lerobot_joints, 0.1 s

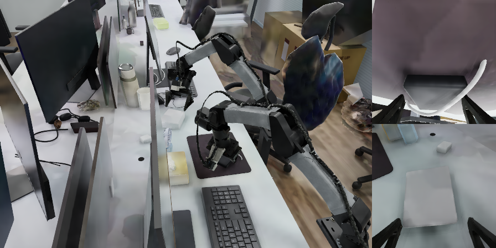R joints -41 137 102 -67 -54 -105, 401 -475 50, 43 69 -58, 85 -52 1, 93. L joints -54 147 129 -71 18 -98, 251 -122 21, -24 -20 -95, 69 -73 -2, 80. Camera 541 742 801, -13 -81 -57, -99 15 0
{"right_j1.pos": -40.5, "right_j2.pos": 136.7, "right_j3.pos": 101.7, "right_j4.pos": -67.0, "right_j5.pos": -53.8, "right_j6.pos": -105.2, "right_grip.pos": 99, "left_j1.pos": -54.1, "left_j2.pos": 146.9, "left_j3.pos": 129.1, "left_j4.pos": -71.0, "left_j5.pos": 17.8, "left_j6.pos": -97.8, "left_grip.pos": 86}

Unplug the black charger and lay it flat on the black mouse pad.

{"right_j1.pos": -41.9, "right_j2.pos": 134.7, "right_j3.pos": 104.3, "right_j4.pos": -75.7, "right_j5.pos": -53.0, "right_j6.pos": -108.6, "right_grip.pos": 100, "left_j1.pos": -53.9, "left_j2.pos": 142.4, "left_j3.pos": 129.7, "left_j4.pos": -75.9, "left_j5.pos": 17.7, "left_j6.pos": -97.3, "left_grip.pos": 86}
